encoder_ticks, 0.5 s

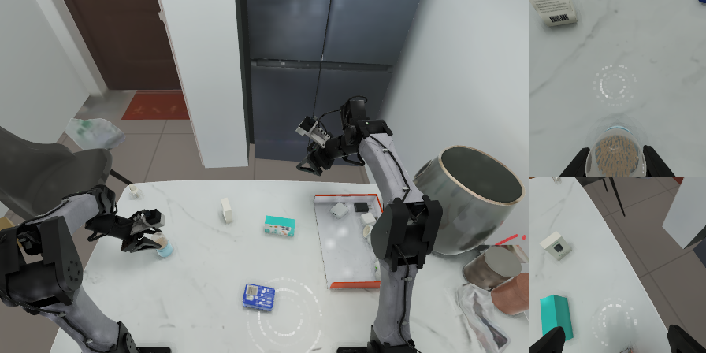R joints 6 123 125 -61 -38 -46, 501 -152 237, 33 66 -68, 89 -46 -2, 84. L joints 18 103 67 -61 41 101, 306 297 86, 10 -64 -76, -99 -16 1, 43. Camera -85 -34 846, 64 1 -77, 0 -100 -1
2120,3452,3473,1348,1618,1524,84,2247,3221,2813,1359,2509,3193,43

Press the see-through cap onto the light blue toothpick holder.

2120,3452,3473,1348,1618,1524,84,2243,3261,2762,1427,2425,3184,32
